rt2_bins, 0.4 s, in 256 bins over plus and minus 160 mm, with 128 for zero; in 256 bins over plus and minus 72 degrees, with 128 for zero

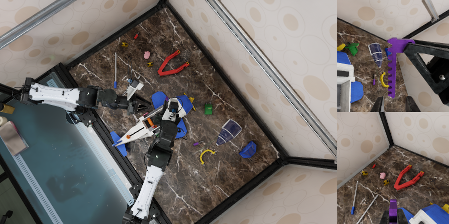R 367 -1 353, 55 75 -38, 71 -65 -27, 9. L 300 43 328, 72 -64 -29, -24 -61 75, 24. Camera 262 -157 1346, 9 12 -99, 81 -59 0

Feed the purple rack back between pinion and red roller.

0 129 128 128 128 128 128 255 127 129 127 128 128 128 190
